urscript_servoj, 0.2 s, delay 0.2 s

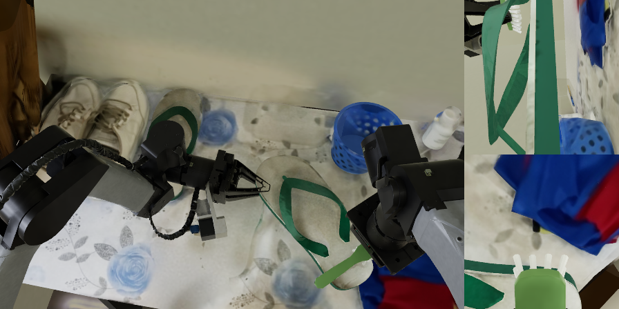R joints 16 83 69 -71 4 65, 256 -249 147, 11 -5 -99, -75 -66 -5, 25. L joints -30 133 65 66 65 97, 347 -70 106, -10 -100 -2, 9 1 -100, 10. Camera -8 -74 799, 51 9 -85, 16 -99 0
servoj([0.2753, 1.4512, 1.2047, -1.2336, 0.0776, 1.1272]) # right
rq_move(187) # right
servoj([-0.5274, 2.3222, 1.1261, 1.1564, 1.1385, 1.7008]) # left
rq_move(228) # left

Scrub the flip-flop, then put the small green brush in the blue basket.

servoj([0.2688, 1.4189, 1.1474, -1.1804, 0.0937, 1.1194]) # right
rq_move(255) # right
rq_move(255) # left
